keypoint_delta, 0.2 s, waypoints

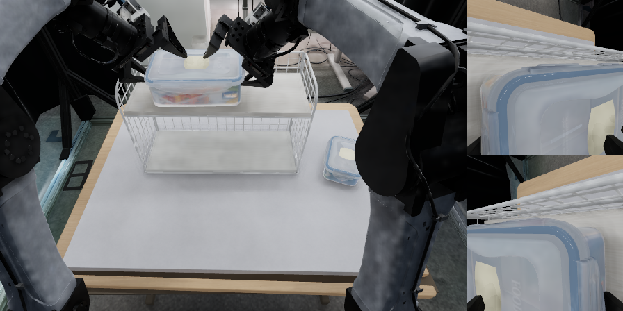R -17 308 509, -60 71 38, 76 65 -3, 95. L -144 304 512, 57 75 34, 80 -60 -3, 95. Camera 569, -1 75 66, 100 1 0

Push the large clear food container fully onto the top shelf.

R501498501504505503507501500 L499502502497503503495500500
